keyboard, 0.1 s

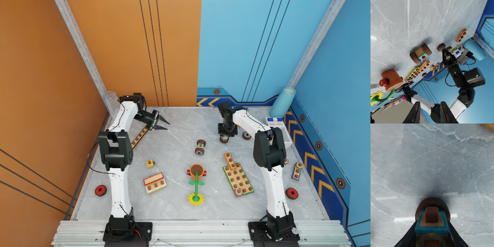R 225 828 612, 2 98 19, 100 -1 -7, 31. L -101 693 575, 82 58 1, 40 -57 72, 26. Camera 871, -1 76 65, 100 1 0

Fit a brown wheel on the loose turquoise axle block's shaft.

R> a2 r17 w11 i3 j1 x31
